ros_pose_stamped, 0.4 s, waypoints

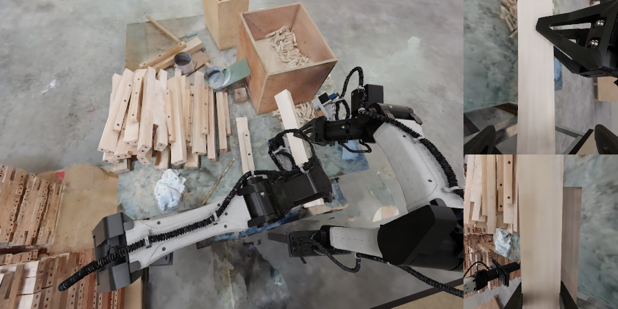R 321 -226 193, 25 70 -67, 8 -70 -71, 28. L 206 -202 219, 54 -59 -60, 4 -70 72, 93. Camera 57 12 735, 36 -4 -93, -5 -100 2
right_pose: {position: {x: 0.3209, y: -0.2259, z: 0.1928}, orientation: {x: -0.913, y: 0.013, z: -0.132, w: 0.387}}
right_gripper: {position: 0.0279}
left_pose: {position: {x: 0.2055, y: -0.2016, z: 0.2189}, orientation: {x: 0.886, y: 0.130, z: 0.251, w: 0.368}}
left_gripper: {position: 0.0929}

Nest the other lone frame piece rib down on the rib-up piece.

right_gripper: {position: 0.0000}
left_pose: {position: {x: 0.2372, y: -0.2151, z: 0.1881}, orientation: {x: 0.891, y: 0.137, z: 0.267, w: 0.341}}
left_gripper: {position: 0.0937}
